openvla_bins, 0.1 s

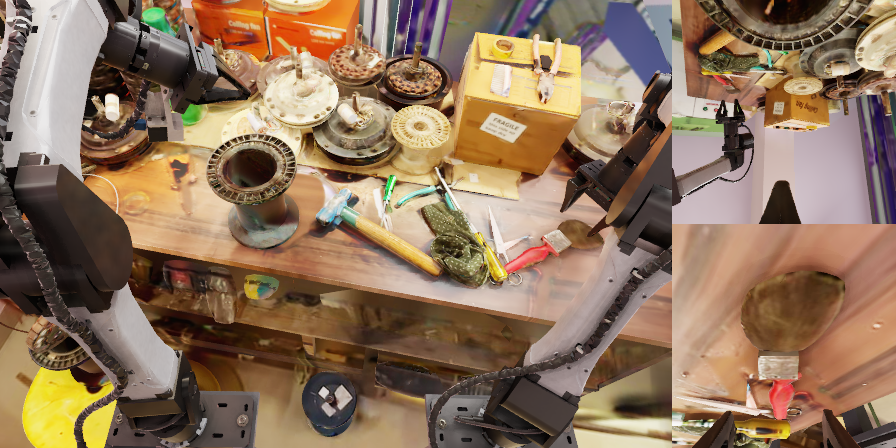R 421 -8 744, -22 64 74, 51 72 -48, 57. L -127 -176 575, 71 15 69, -34 -79 52, 0. Camera 686, 1 -55 -84

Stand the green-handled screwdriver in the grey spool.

128 128 128 128 128 128 159 130 129 130 130 128 133 60
